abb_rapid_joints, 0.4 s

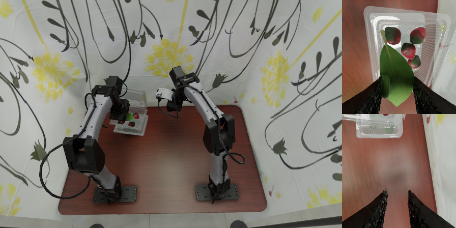R joints 23 111 108 -71 -16 -54, 374 -28 189, 13 36 -92, 98 -21 6, 31. L joints -6 93 88 -72 3 -85, 335 197 184, 21 -8 -98, 95 -20 22, 41. Camera -176 -32 969, 55 0 -84, -2 -100 -1
T_ROB_R: MoveAbsJ [23.1,110.9,108.3,-71.3,-16.1,-53.7], vmax, fine, tool0;
T_ROB_R: g_MoveTo 31.0;
T_ROB_L: MoveAbsJ [-6.3,93.1,87.7,-71.8,3.1,-84.9], vmax, fine, tool0;
T_ROB_L: g_MoveTo 41.3;

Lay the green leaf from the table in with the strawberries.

T_ROB_R: g_MoveTo 32.0;
T_ROB_L: MoveAbsJ [-7.0,92.9,89.5,-69.4,1.6,-86.6], vmax, fine, tool0;
T_ROB_L: g_MoveTo 39.5;
